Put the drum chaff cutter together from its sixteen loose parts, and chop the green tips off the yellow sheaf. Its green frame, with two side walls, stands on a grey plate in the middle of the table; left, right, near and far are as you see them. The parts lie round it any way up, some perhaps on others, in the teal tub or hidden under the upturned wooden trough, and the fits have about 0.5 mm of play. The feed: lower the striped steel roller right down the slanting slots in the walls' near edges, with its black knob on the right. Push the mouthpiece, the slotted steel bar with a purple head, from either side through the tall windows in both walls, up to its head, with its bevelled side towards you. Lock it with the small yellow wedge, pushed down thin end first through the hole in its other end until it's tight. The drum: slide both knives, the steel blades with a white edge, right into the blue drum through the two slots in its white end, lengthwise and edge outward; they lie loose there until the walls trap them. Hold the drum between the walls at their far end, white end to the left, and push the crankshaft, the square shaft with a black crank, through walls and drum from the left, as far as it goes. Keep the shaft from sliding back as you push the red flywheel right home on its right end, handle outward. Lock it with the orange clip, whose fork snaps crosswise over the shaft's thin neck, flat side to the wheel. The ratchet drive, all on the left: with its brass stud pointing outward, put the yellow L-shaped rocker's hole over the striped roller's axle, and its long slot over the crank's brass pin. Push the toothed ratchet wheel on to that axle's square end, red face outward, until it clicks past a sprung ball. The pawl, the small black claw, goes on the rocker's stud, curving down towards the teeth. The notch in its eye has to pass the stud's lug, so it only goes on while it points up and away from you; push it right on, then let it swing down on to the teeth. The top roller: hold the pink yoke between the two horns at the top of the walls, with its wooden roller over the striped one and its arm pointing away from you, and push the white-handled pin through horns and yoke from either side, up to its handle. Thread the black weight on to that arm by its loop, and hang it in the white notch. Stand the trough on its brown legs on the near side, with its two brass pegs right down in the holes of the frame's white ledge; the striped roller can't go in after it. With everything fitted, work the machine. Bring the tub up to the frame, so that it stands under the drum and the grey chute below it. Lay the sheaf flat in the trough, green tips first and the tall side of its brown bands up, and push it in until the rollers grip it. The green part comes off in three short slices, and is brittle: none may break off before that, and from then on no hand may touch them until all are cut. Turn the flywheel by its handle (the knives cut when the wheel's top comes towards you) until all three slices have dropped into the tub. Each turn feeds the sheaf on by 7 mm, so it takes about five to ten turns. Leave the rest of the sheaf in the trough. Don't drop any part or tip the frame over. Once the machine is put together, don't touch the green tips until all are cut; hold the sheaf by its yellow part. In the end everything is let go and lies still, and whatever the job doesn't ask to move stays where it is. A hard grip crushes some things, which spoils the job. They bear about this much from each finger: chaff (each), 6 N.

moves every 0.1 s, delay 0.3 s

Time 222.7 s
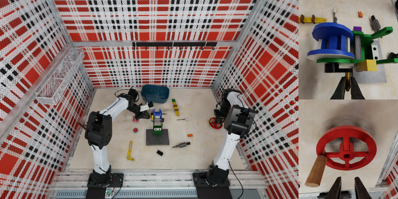C551 R624713365496596473599500483020 L500693367571570495503489401008

R500508499 L514493497503504496493
R500507499 L514493497503504496493
R500508498 L514493497503504496493
R500508497 L514493497503504496493
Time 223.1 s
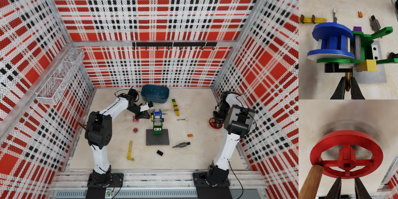C551 R624717365496596474599500483020 L500693367571570495503489401008

R500506497 L514493497503504496493
R500503498 L514493497503504496493
L514493497503504496493
L514493497503504496493
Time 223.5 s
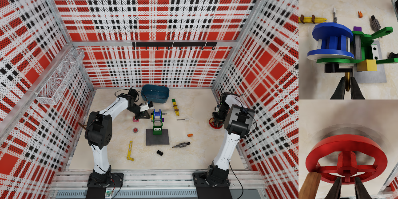C551 R624719364496596474599500483020 L500693367571570495503489401008

R500500498 L514493497503504496493
R500500497 L514493497503504496493
R500499498 L514493497503504496493
R500498499 L514493497503504496493
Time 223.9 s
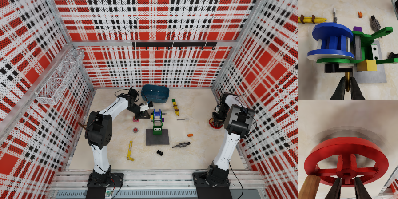C551 R624720364496597474599499483020 L500693367571570495503489401008

R500496500 L514493497503504496493
R500496499 L514493497503504496493
R500497499 L514493497503504496493
L514493497503504496493
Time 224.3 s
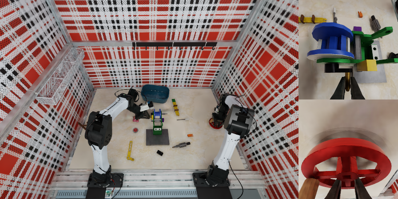C551 R624720364496597475598499483020 L500693367571570495503489401008

L514493497503504496493
L514493497503504496493
R499500499499500500480 L514493497503504496493
R499501500499500500480 L514493497503504496493
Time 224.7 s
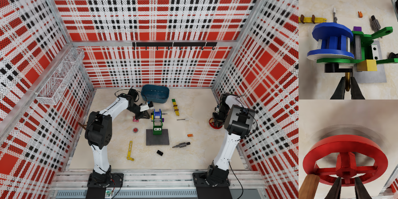C551 R624719364496597475598499482020 L500693367571570495503489401008

R500501500499500500493 L514493497503504496493
R499501500499500500493 L514493497503504496493
R500500500500500500493 L514493497503504496493
R500501500 L514493497503504496493
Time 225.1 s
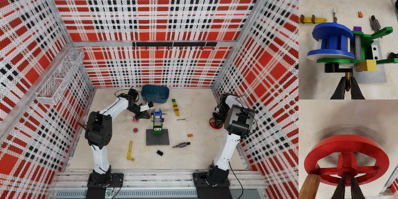C551 R624719363496597475598499482008 L500693367571570495503489401008

R500500500 L514493497503504496493
R499501500 L514493497503504496493
R499501500 L514493497503504496493
R500500500 L514493497503504496493
L514493497503504496493
L514493497503504496493
L514493497503504496493
R499492500 L514493497503504496493
R499484499 L514493497503504496493
R492472501502496503493 L514493497503504496493
R485460505507493506493 L514493497503504496493
R473463509514487512493 L514493497503504496493
R463469511520482517493 L514493497503504496493
R453481511523478521493 L514493497503504496493
R449490513524476523493 L514493497503504496493
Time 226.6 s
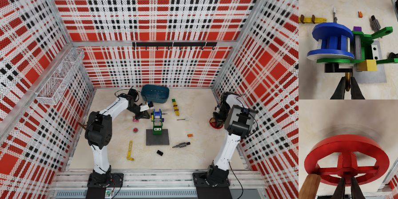C551 R621711363493597479599505488008 L500693367571570495503489401008

R449494518525476524493 L514494497503504496493
R450492523528476524493 L514493497503504496493
R450490524529476525493 L514493497503504496493
R449487524530475525493 L514493497503504496493
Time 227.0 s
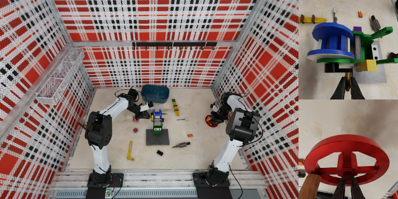C551 R610709362478597490597523508008 L500693367571570495503489401008

R448485523531475526493 L514493497503504496493
R447484522531475526493 L514493497503504496493
R446483521531475527493 L514493497503504496493
R446482521531475528493 L514493497503504496493
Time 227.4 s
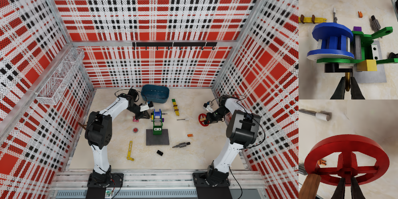C551 R597708364458591503586538534008 L500693367571570495503489401008

R445481520532476528493 L514493497503504496493
R445481519531476529493 L514493497503504496493
R445481517530476529493 L514494497503504496493
R446481517530476530493 L514493497503504496493
